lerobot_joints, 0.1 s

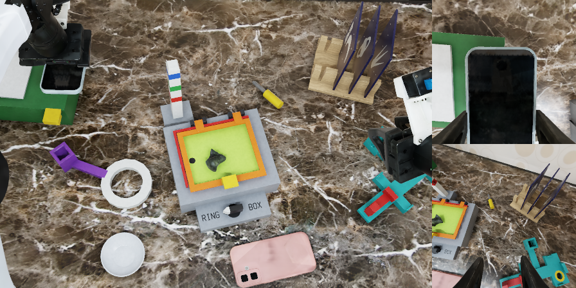R joints -5 57 56 -43 -20 -20, 294 -276 237, 70 28 -66, 38 -92 1, 43. L joints -5 125 116 -67 -3 -6, 481 263 127, 25 1 -97, 1 -100 -1, 74. Camera -3 7 850, 40 -3 -92, 0 -100 4
{"right_j1.pos": -4.9, "right_j2.pos": 57.4, "right_j3.pos": 56.1, "right_j4.pos": -43.2, "right_j5.pos": -20.1, "right_j6.pos": -19.9, "right_grip.pos": 46, "left_j1.pos": -5.3, "left_j2.pos": 125.5, "left_j3.pos": 116.4, "left_j4.pos": -66.9, "left_j5.pos": -2.6, "left_j6.pos": -5.9, "left_grip.pos": 78}

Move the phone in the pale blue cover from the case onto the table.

{"right_j1.pos": -4.9, "right_j2.pos": 57.4, "right_j3.pos": 56.1, "right_j4.pos": -43.2, "right_j5.pos": -20.1, "right_j6.pos": -19.9, "right_grip.pos": 47, "left_j1.pos": -11.3, "left_j2.pos": 117.6, "left_j3.pos": 102.8, "left_j4.pos": -53.7, "left_j5.pos": -0.5, "left_j6.pos": -0.3, "left_grip.pos": 35}
